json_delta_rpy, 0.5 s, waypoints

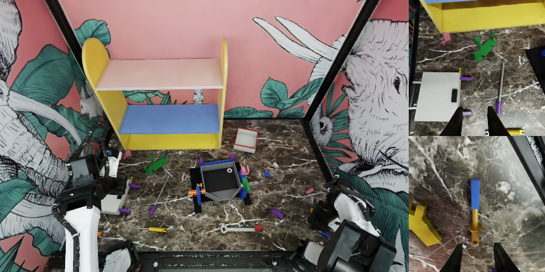R 133 -391 41, -1 1 -100, -76 65 2, 35. L 238 335 222, 64 -6 -76, -10 -99 0, 28. Camera -112 36 878, 64 0 -77, -1 -100 0

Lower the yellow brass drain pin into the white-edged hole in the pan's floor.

{"right": {"position": {"x": 2.4, "y": -1.4, "z": -23.2}, "rotation": {"roll": -0.6, "pitch": -0.8, "yaw": 0.1}, "grip": 0.39}, "left": {"position": {"x": 0.0, "y": 0.1, "z": 0.1}}}
